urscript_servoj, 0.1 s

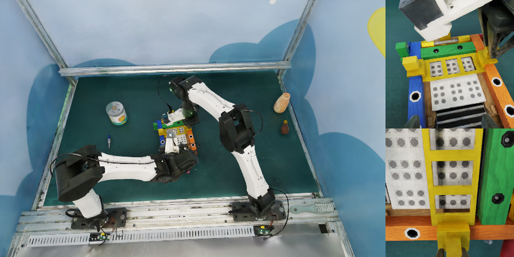R joints 35 131 118 -76 -1 -66, 369 -52 89, -1 2 -100, 99 17 0, 12. L joints -69 97 52 -12 -55 -52, 255 17 114, 88 0 -48, 0 -100 0, 54. Camera -196 -40 946, 54 -3 -84, -5 -100 0
servoj([0.6038, 2.2869, 2.0581, -1.3338, -0.0148, -1.1474]) # right
rq_move(222) # right
servoj([-1.2104, 1.6924, 0.8995, -0.2057, -0.9548, -0.9120]) # left
rq_move(102) # left

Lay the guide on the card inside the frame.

servoj([0.6050, 2.2876, 2.0483, -1.3238, -0.0119, -1.1470]) # right
rq_move(255) # right
rq_move(105) # left
